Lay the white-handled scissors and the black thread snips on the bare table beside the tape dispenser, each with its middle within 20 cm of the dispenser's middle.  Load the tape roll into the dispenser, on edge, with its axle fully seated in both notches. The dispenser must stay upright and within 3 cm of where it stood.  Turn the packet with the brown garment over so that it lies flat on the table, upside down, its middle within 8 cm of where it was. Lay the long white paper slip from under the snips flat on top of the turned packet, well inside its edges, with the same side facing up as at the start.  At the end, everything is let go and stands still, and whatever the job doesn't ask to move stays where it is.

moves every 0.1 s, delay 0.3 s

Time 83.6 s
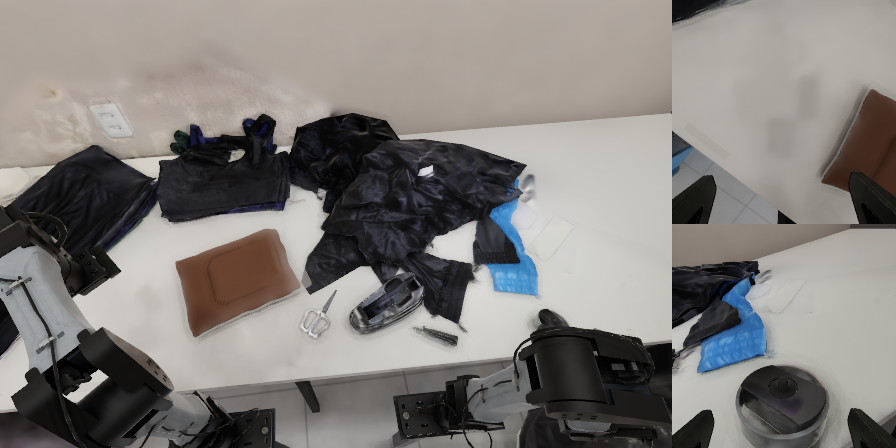C555 R620698315528527592592519466092 L378661326477595522569500572089

R502512509499502506500
R504509509498502504500
R505508510498502503500
R504507506498502503500
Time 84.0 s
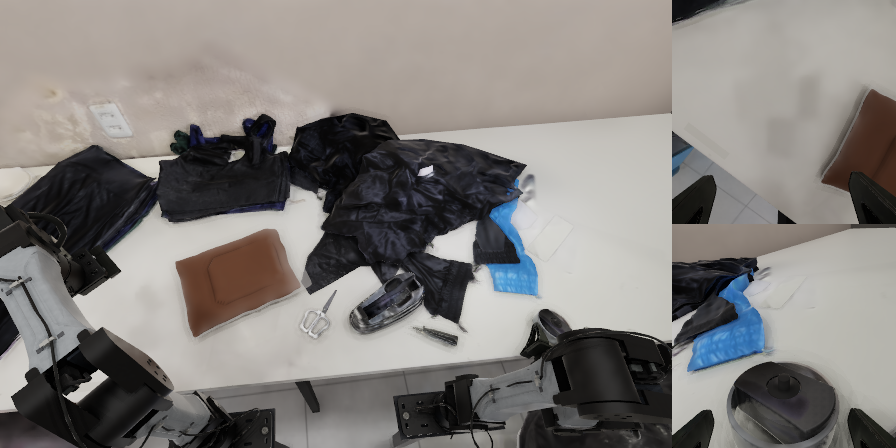C555 R619702318528526592592520466092 L378661326477595522569500572089

R504508506498502503500
R504507507498502502500
R505507509497502501500
R504507507497502502500
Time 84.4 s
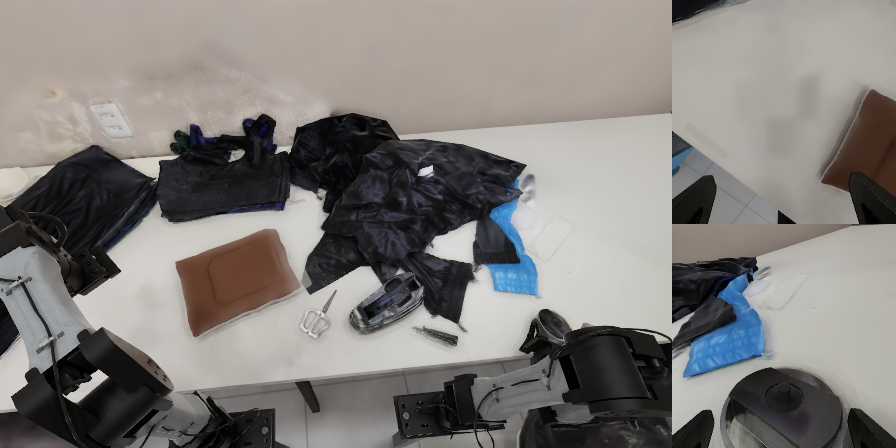C555 R620703320528526592592521466092 L378661326477595522569500572089

R504506504498502502500
R504505502498502501500
R504504502
R504503502
